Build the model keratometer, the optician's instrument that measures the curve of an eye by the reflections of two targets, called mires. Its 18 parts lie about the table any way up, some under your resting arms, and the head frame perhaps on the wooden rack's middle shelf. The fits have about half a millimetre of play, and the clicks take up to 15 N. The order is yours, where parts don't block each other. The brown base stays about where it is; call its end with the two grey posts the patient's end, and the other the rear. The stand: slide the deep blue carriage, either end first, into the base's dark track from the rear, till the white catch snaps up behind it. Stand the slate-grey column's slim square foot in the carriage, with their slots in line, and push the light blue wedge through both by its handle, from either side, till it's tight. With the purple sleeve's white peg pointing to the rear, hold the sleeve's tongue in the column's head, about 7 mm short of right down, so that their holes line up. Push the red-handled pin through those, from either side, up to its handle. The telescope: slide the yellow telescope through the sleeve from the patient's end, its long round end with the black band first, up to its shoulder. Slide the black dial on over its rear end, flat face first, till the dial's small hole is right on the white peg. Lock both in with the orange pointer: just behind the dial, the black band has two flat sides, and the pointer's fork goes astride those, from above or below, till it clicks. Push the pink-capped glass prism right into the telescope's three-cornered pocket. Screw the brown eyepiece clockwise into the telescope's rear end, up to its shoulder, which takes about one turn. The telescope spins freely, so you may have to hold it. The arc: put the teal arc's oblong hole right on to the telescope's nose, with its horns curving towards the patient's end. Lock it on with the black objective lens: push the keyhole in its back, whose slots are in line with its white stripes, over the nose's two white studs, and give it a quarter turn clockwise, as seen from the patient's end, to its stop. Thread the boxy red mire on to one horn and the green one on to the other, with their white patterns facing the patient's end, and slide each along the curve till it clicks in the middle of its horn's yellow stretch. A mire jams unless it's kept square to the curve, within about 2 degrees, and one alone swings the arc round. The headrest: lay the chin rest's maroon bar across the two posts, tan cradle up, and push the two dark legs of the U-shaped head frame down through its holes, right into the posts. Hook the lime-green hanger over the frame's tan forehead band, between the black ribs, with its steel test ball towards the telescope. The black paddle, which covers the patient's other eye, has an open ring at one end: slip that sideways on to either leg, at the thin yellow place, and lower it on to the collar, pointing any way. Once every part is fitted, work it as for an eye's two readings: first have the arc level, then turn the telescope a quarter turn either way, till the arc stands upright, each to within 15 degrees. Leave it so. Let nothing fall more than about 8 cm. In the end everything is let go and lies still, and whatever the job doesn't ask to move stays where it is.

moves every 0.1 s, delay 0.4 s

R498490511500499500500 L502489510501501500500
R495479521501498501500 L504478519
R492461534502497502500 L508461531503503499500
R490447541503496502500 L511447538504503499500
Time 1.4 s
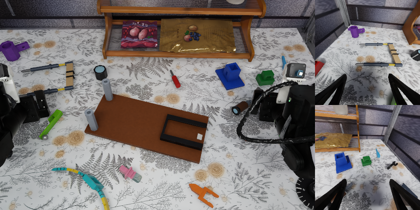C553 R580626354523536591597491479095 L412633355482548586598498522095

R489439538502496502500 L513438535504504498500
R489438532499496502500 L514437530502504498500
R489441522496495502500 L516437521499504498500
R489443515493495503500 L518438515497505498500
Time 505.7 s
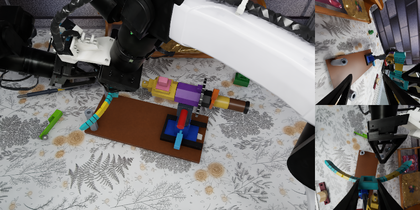C553 R477595335461589524513479597038 L466609351589545511545419462070

R501475509507503508490 L499503499
R499472508508503508490 L500502499
R500472507508502508490 L500503499
R500473507507502507490 L499502499
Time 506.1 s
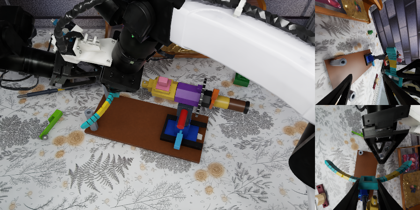C553 R477597337462589525515479597038 L466609351589544511545419462070

R500473506507502507490 L500502499
R500475506507502506490
R500482505505502505490
R500492504502501502490
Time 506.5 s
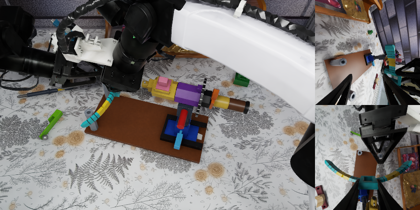C553 R477597337461588526516479596038 L466609351589544511545419462070

R500502502
R500507501
R499507500
R499507500
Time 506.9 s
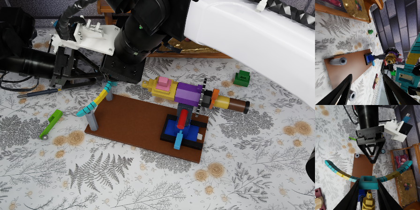C553 R477589339456584532519474595038 L466609351589544510545419463070

R499507500
R499507500
R499506500
R499505500
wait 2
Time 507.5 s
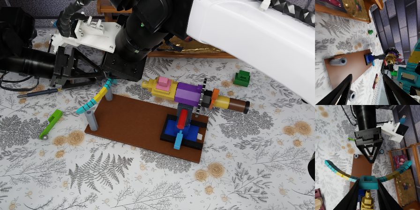C553 R478589339455583533520473594038 L466609351589544511545419463070

R500497499
R500497499
hold
hold
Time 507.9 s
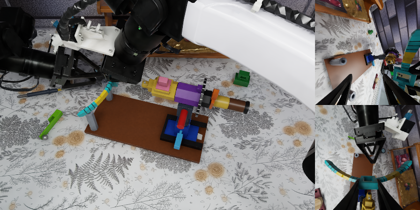C553 R478591339457585532519475595038 L466609351589544511545419463070

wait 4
R501504502500501501490
R503510504500502501490
R504514506500503501490
R506515507500504501490
R505508508501504502490
R505504508502503503490
R505502506502503503490
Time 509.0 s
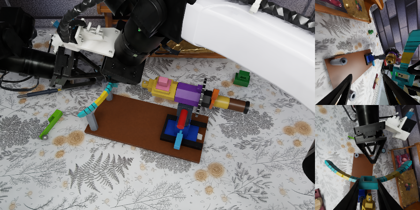C553 R477592339457585532520475595038 L466610351589545511545419463070

R506503505502503503490
R507501503502502503490
R507500503502502503490
R508496502503501503490
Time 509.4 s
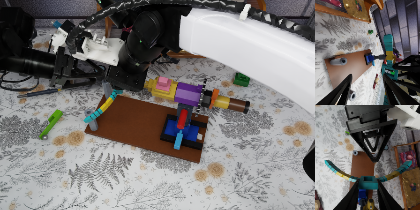C553 R479599341460586530521477595038 L466610351589545511545419463070

R508493501503501503490
R509492500503501503490
R509491499502500503490
R509492499502500503490
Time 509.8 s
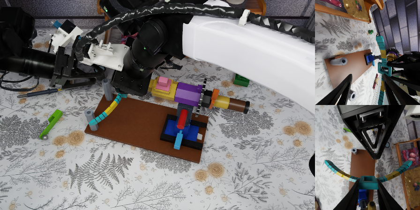C553 R481603341461587530523477595038 L466610351589545511545419463070

R508493499502500502490
R508494498
R508494498
R509494498
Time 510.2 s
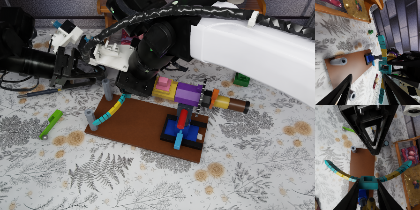C553 R484603341461586531524477594038 L466610351589545511545419463070

R509494498502499502490
R506494498502498502490
R503494498502498502490
R501494499502498502490
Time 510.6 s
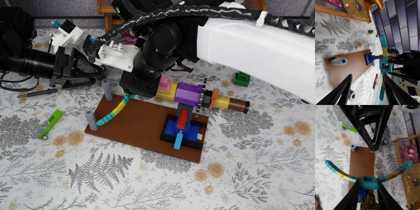C553 R485603340461586532525477594038 L466610351589545511545419463070

R501495499502498502490
R501495499501498502490
R501495499501499502490
R501495499
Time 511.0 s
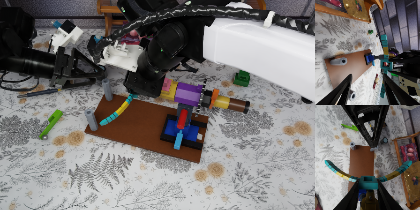C553 R487602340461586532525477594038 L466610351589545511545419463070

R501497499
hold
hold
hold
hold
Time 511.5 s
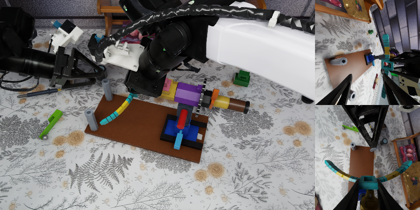C553 R488601340459585532525476594038 L466610351589545511545419463070

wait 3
R500498502504501501490
R500496503507503502490
R501495503507503502490
R499491504506503502490
R498490505505502501490
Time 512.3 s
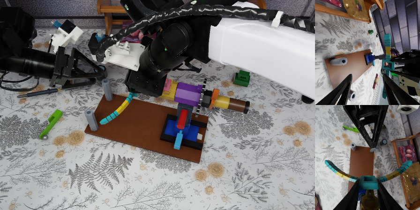C553 R488601340459585533525476594038 L466610351589545511545419463070

R498493503503502501490
R499495502503502500490
R498495501
R498496500
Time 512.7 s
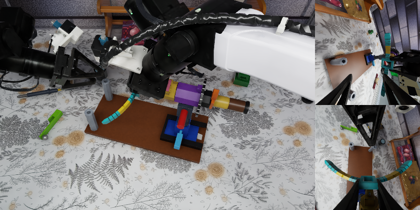C553 R489601340458584536526473593038 L466610351589545511545419463070

R499496500
R500497500
hold
hold
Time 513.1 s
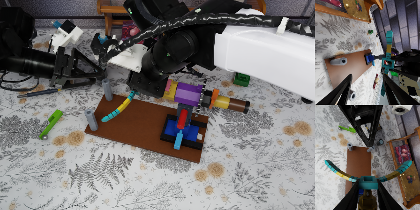C553 R488601341459583539527471592038 L466610351589545511545419463070

hold
hold
hold
hold
